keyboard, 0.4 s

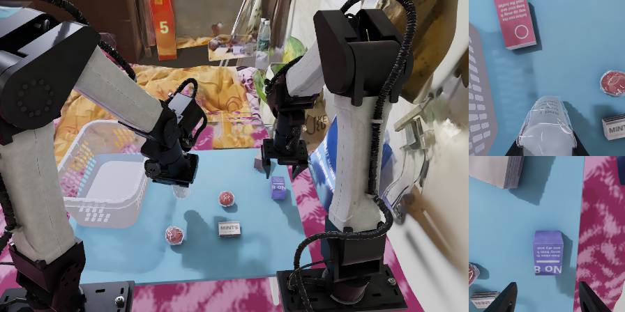R 142 592 588, 1 100 -2, 100 -1 0, 61. L -107 569 530, 5 95 32, 99 0 -17, 33. Camera 666, 3 67 74, 100 -4 0

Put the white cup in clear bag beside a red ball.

R> a2 f25 w7 i2 q1 j1 L> a3 f19 w1 i1 q8 l1 x1
